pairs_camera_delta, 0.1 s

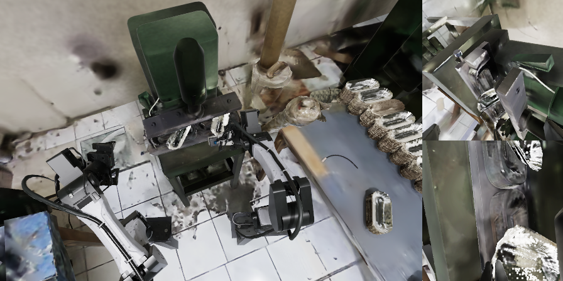R 45 -22 963, -58 -7 81, -15 -97 -19, 2. L -316 54 768, 9 -36 93, 3 -93 -36, 92. Camera 984, -2 -47 -88

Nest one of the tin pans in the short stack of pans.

R: position x=+7 y=+20 z=-12 rotation rx=+0.2 ry=-0.1 rz=-0.1 grip=-2 | L: position x=+0 y=+0 z=+0 grip=+1
